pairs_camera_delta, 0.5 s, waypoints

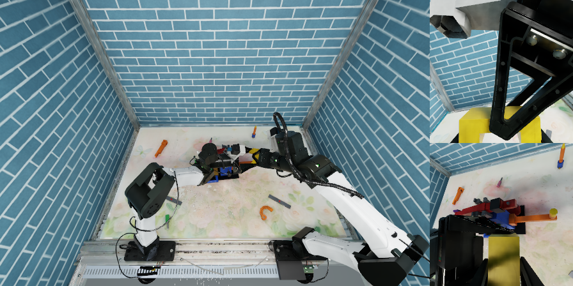R 170 52 693, -41 -7 91, 90 15 41, 30. L 158 59 712, 99 -10 -8, 5 89 -46, 60. Camera 861, -1 -64 -77

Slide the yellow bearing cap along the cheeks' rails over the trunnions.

R: position x=+0 y=+0 z=+0 rotation rx=-0.1 ry=+0.1 rz=+0.0 grip=-30 | L: position x=+0 y=+0 z=+0 rotation rx=-0.1 ry=+0.1 rz=+0.0 grip=+15
